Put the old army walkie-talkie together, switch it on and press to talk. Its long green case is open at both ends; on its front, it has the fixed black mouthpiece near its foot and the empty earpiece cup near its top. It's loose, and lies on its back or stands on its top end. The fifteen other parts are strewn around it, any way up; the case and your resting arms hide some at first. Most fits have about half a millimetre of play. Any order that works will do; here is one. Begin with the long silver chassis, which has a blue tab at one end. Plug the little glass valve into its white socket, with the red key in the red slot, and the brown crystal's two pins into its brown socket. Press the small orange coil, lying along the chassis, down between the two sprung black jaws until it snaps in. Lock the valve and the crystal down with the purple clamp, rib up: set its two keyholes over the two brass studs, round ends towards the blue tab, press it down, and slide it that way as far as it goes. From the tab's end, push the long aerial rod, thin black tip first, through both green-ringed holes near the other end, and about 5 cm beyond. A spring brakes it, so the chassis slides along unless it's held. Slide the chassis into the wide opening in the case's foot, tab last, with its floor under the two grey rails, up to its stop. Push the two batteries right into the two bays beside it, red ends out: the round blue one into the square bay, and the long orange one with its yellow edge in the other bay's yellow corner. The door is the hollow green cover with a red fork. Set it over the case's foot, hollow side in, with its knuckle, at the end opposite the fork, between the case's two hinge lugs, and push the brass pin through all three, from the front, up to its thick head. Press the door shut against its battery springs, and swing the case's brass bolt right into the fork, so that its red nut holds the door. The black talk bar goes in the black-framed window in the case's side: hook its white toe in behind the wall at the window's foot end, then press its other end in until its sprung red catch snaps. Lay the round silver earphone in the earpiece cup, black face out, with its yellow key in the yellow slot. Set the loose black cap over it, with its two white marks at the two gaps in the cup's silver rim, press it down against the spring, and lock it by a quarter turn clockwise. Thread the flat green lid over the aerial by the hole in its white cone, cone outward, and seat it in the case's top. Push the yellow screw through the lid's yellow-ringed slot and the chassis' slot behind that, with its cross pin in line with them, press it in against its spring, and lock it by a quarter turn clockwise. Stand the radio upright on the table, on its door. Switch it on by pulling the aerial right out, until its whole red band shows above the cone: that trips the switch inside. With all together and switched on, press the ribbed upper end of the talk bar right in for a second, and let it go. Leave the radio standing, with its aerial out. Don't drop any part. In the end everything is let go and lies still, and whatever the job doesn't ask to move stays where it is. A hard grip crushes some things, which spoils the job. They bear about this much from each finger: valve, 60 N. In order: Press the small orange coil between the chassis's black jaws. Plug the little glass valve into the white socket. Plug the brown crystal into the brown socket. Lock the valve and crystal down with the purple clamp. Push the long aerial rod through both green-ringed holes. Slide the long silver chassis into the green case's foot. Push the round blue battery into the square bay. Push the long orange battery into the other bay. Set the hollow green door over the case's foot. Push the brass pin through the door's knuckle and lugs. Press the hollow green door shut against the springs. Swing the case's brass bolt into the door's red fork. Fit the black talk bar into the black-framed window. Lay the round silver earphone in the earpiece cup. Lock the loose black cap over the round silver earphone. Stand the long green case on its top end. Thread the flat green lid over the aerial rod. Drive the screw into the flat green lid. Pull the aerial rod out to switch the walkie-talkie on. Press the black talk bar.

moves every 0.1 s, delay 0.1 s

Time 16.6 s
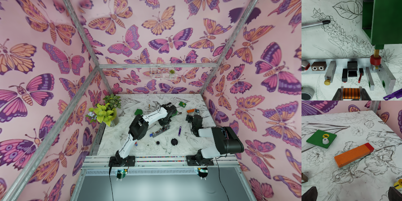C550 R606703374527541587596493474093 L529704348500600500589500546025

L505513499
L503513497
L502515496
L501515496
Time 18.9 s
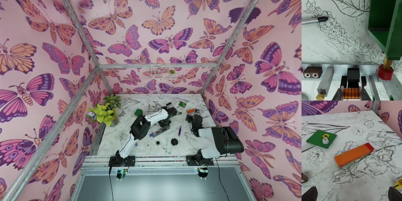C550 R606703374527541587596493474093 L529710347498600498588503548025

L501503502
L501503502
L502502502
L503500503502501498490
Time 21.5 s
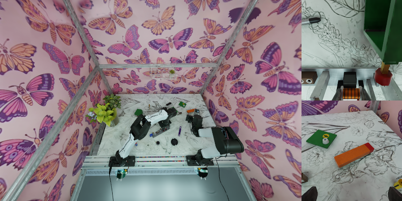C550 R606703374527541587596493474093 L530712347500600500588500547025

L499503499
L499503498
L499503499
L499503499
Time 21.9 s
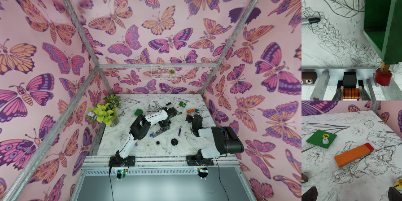C550 R606703374527541587596493474093 L530712347500600500588500547025

L499503499
L499503499
L499503499
L499503498
L499503499
L499503499
L499502499
L499502499
L499502499
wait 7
L498496500
L496491501499499501490
L496486501
L496481501
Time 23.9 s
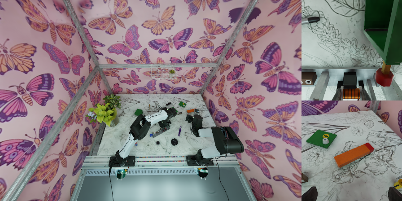C550 R606703374527541587596493474093 L530712347500600499588501547025

L498482502
L500485503
L500488504
L500490504
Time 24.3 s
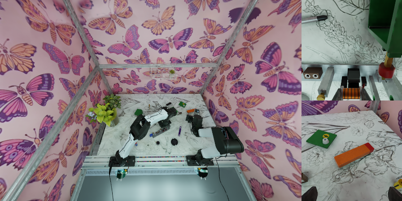C550 R606703374527541587596493474093 L529710346498600498588503547025

L502490505
L502490506
L502491505
L501494503
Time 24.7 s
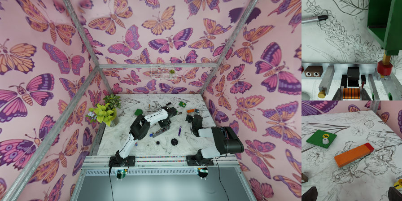C550 R606703374527541587596493474093 L530708346499600498588502547025

L501499502
L501502502
L501502502
L501505502
L501508503
L501508502
L501508502
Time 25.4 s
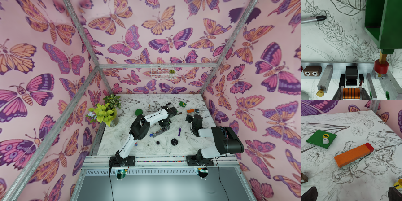C550 R606703374527541587596493474093 L530708347499600499588501547025

L500508501
L499507501
L499507501
L499507501
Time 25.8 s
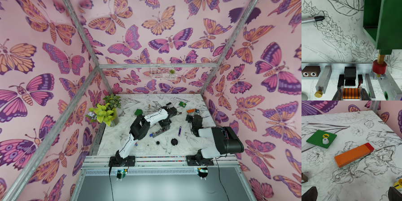C550 R606703374527541587596493474093 L530709347500600499589501547025

L499506501
L499505501
L500503501
L500502500
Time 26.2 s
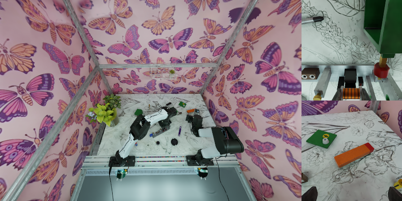C550 R606703374527542587596493474093 L530710347500600499588501547025

hold
hold
L500502500
hold
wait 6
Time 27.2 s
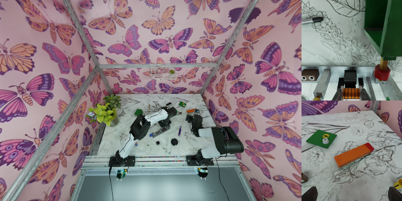C550 R606703374527542587596493474093 L530711347499600499588501547025

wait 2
L500501499
L499503498499500499490
L499503498
L499503498
L499502498
L499502499
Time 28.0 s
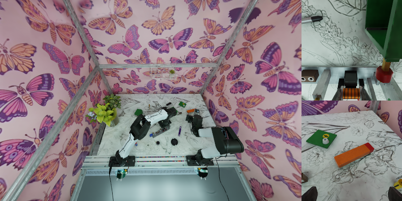C550 R606703374527542587596493474093 L530711347500600498588501547025

L499503498
L500502499
L500503499
L500504499
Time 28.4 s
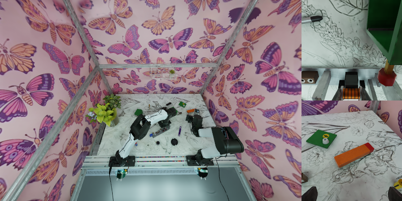C550 R606703374527542587596493474093 L530712347500600498588501547025

L499504499
L499502499
hold
hold
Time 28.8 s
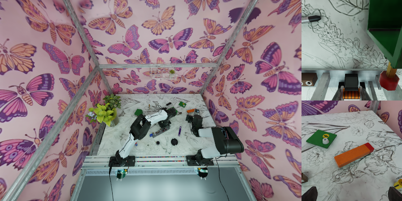C550 R606703374527542587596493474093 L530713347500600498588501547025

hold
hold
hold
L500498499
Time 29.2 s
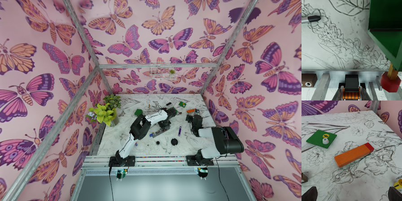C550 R606703374527542587596493474093 L530714346500600498588501547025

L500498500
L500498500
L501501499
L502503498500501501490
L502504498
L502506498
L501509500
L501509500
L501508500
L502507499
L501507500
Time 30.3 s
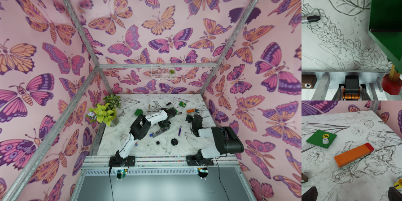C550 R606703374527542587596493474093 L530714346500600498588501547025

L501507500
L501507500
L501507500
L501506499
L500505499
L500505499
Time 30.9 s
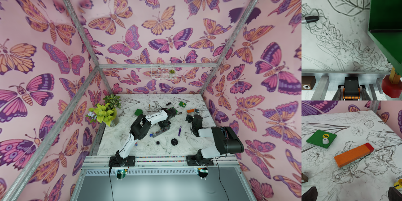C550 R606703374527542587596493474093 L530714347500600498588501547025

L500505499
L500505499
L500505499
L501505499
L500505499
L501505499
L500505499
L500505499
L500502500500500500514
L500499500500500500509
L500499500500500500507
L500496500
L501493500
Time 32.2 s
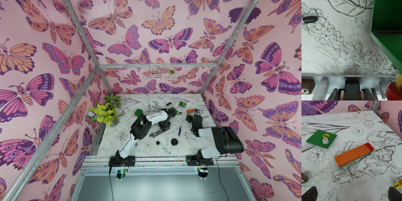C550 R606703374527542587596493474093 L530716346499600497588502547033

L501493500
L497477501
L495461502501501500500
L489452503505505499508
L485447505508509497508
L475453505512513497505
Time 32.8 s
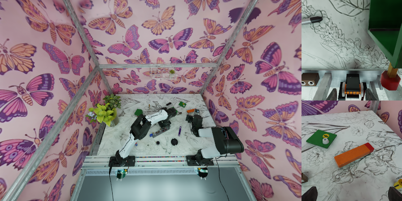C550 R606703374527542587596493474093 L529711346499600499590502543040

L470459505514516497500
L466471509517518497500
L468480514519519496500
L471485517521520495500
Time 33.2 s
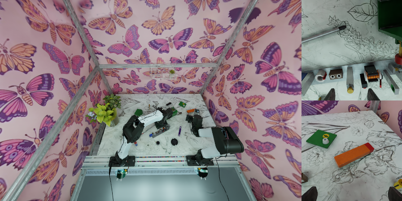C550 R606703374527542587596493474093 L517706344499600508596499528041

L475485519522521494500
L478485521523522492500
L479484522524522492500
L480484523524522492500
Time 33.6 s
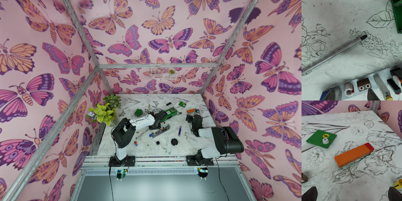C550 R606703374527542587596493474093 L505708344503598520600495507041

L481484523524522492500
L482483524524523492500
L482483523524523492500
L484483522524524492500
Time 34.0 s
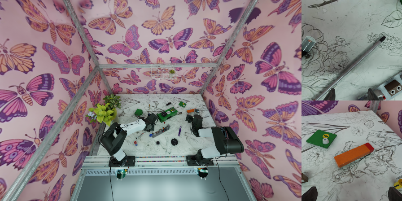C550 R606703374527542587596493474093 L493711345511594533599494486041

L486483520524525491500
L487483520524525491500
L487481520525525491500
L490480520525525491500
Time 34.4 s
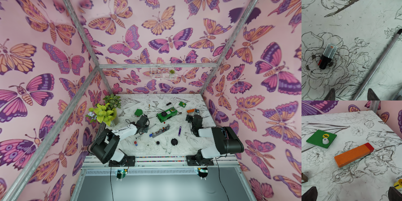C550 R606703374527542587596493474093 L483714346521588542594494466041

L493478520524523492500
L498477519522521492500
L505475518519517493500
L506476516517515493500
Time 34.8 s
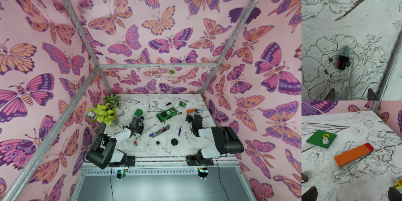C550 R606703374527542587596493474093 L477715348531583547587496451041

L505477515516513494500
L500479513515511494500
L500479512514510494500
L501478512514510494500
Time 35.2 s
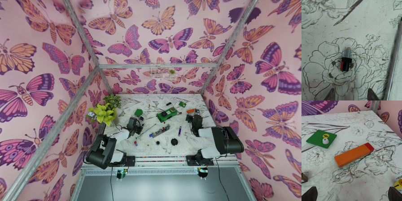C550 R606703374527542587596493474093 L475716348536580549582498443041

L501478513514509494500
L502478512514509494500
L504478512513507495500
L506478511511506495500
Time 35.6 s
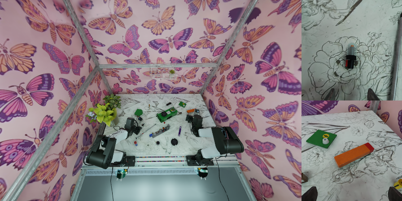C550 R606703374527542587596493474093 L473716349540577550579499439041

L507478511510504495500
L506479511510503495500
L506479512510502496500
L505479511509502496500
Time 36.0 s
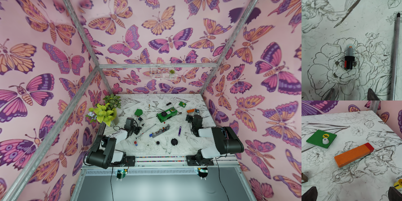C550 R606703374527542587596493474093 L474715349542576550577500437041

L504482510508501496500
L503488507505501497500
L502494505503501499500
L501497502
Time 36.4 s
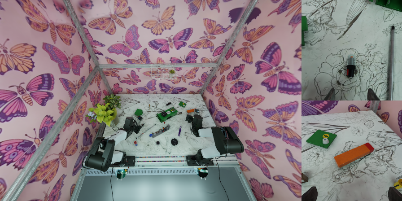C550 R606703374527542587596493474093 L475711351545571555577501436041

L501498501
hold
hold
hold
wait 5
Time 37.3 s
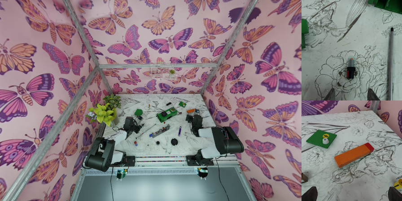C550 R606703374527542587596493474093 L475710352545570555576502435041

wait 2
L504508505499501500500
L509514508499502500500
L510515509
L511514509500502500500
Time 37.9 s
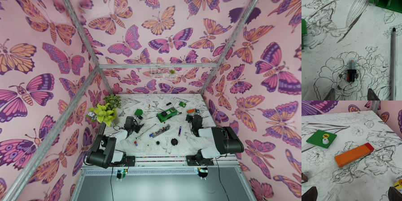C550 R606703374527542587596493474093 L476713353545571554576501435041

L509509511
L509508512502501499500
L507508509
L506507508
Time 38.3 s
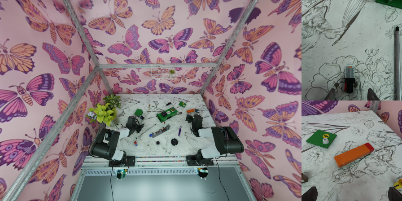C550 R606703374527542587596493474093 L478716355546572552574501433041

L506507507
L506508507
L507509506
L506508505
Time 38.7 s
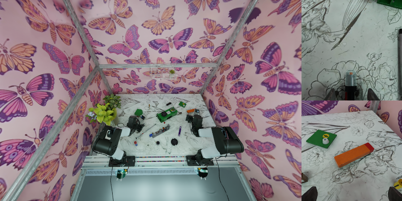C550 R606703374527542587596493474093 L480718357546571553574502433041

L504506504
L502504503
L502503502
L501504500
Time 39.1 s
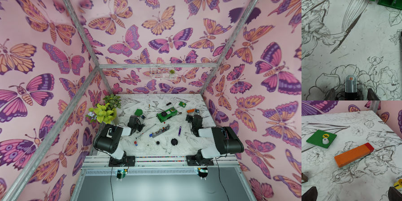C550 R606703374527542587596493474093 L480718358547570554574502433041

L501505499
L501505499
L501503499
L500502499
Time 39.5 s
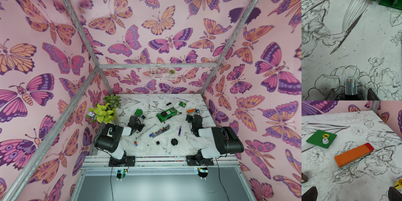C550 R606703374527542587596493474093 L481719358547571553574501433041

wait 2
L500501498
L500501498
L499502498
L499501499
L499501499
L499501498
L499501498
L498501499499500501495
L498501499499500501495
L498501499499500501490
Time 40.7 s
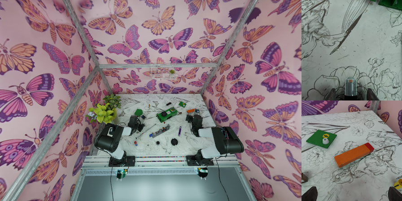C550 R606703374527542587596493474093 L481719358547571553575501433036

L498501500499500500490
L499500500500500500490
L499500500500500500490
L500500500500500500490
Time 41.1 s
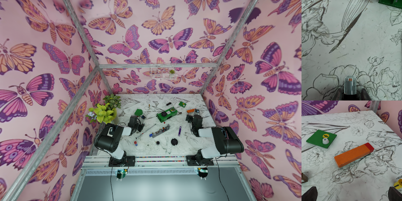C550 R606703374527542587596493474093 L481719358546571553575501433021

L499500500500500500490
L500500501500500500491
L500500501500500500493
L500500501500500500495
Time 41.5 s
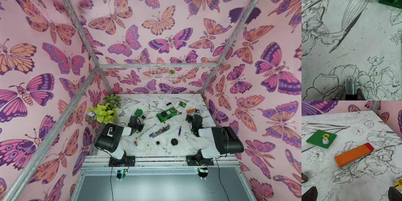C550 R606703374527542587596493474093 L481719358546571553575501433014

R491496497503493496460 L504489499502503499495
R483493494506487493460 L508479497504507499505
R474490492508480490460 L514473495507512497500
R468484493511477488477 L521469496511516495500
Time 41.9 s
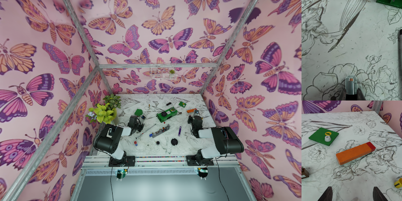C550 R603705372522540589597488481044 L481716357548570552572502431014

R465477496514475487487 L526472495513520494500
R465474496515474487500 L529475494514522493500
R465474495515474487500 L531473493516524492500
R465476494515474487500 L533471493518525491500
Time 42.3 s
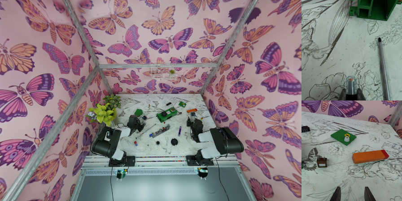C550 R595701370505531595597478502032 L487712356560563549560506420014

R464477493515474487500 L534471492518526491500
R464478492514474487500 L534472491518527491500
R463481490513474487500 L534473490518527491500
R463483489513473487500 L533473491518526491500
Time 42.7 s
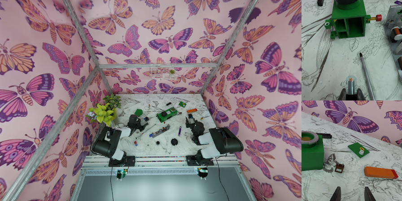C550 R586696368486521597591465521032 L494706353574553542541514410014

R463484487512473487500 L534471492519526491500
R463485487512473487500 L533470493519526491500
R464486486512474486500 L533471492519527490500
R465485485512474486500 L532472491518527490500
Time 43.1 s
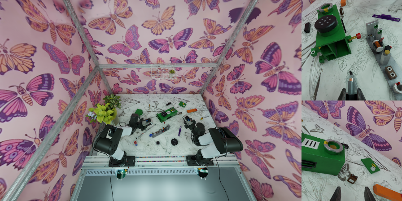C550 R577693366464515592579452538032 L502701352585542531522526406014

R465485484512474487500 L532473488518527491500
R464486483512473487500 L531473487518527491500
R464490484510473487500 L530474486518526491500
R464491485510473486500 L529476486516526491500
